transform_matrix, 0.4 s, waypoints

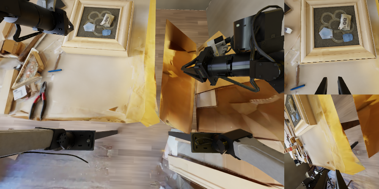R 253 -148 180, 30 58 -76, -37 -66 -65, 15. L 403 274 206, 55 -9 -83, -15 -99 1, 19. Camera 56 -1 564, 26 1 -97, 2 -100 -1
right matrix: 0.876 -0.373 0.305 0.253 -0.481 -0.661 0.576 -0.148 -0.013 -0.651 -0.759 0.180; gripper: 0.015
left matrix: 0.821 -0.145 0.552 0.403 -0.117 -0.989 -0.086 0.274 0.558 0.006 -0.830 0.206; gripper: 0.019

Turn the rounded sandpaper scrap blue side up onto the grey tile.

right matrix: 0.877 -0.372 0.304 0.253 -0.480 -0.661 0.577 -0.148 -0.014 -0.652 -0.758 0.180; gripper: 0.014
left matrix: 0.796 -0.145 0.588 0.408 -0.117 -0.989 -0.085 0.272 0.594 -0.001 -0.805 0.214; gripper: 0.020
